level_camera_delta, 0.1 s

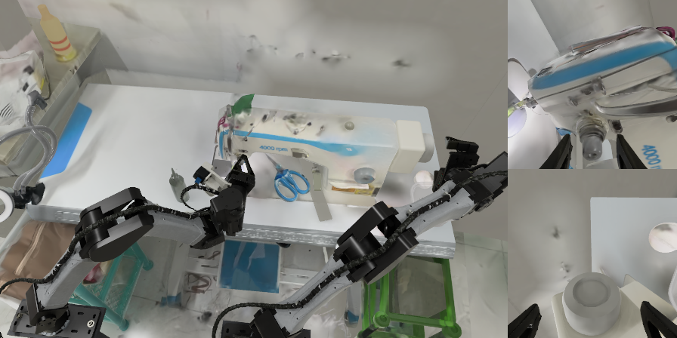R 476 771 563, 4 45 89, -6 89 -45, 93. L -35 834 589, 11 1 99, 39 -92 -3, 43. Camera 931, 0 83 56, 100 0 0

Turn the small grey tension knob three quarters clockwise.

R500500500500500500501 L500500500500500500497
